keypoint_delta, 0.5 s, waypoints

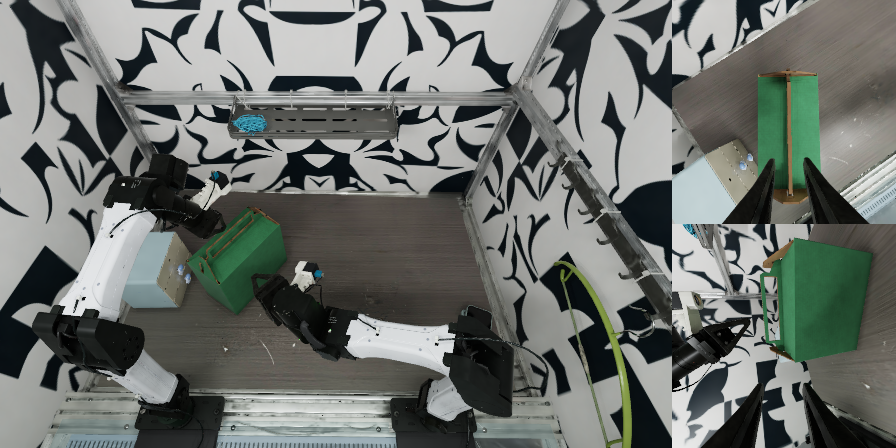R -169 659 342, -68 30 67, 22 95 -20, 40. L -290 621 485, 27 88 40, 83 -1 -56, 33. Camera 914, 1 78 62, 100 -1 0

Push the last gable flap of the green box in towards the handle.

R500500500499495501501504499 L497489491507495504499495509
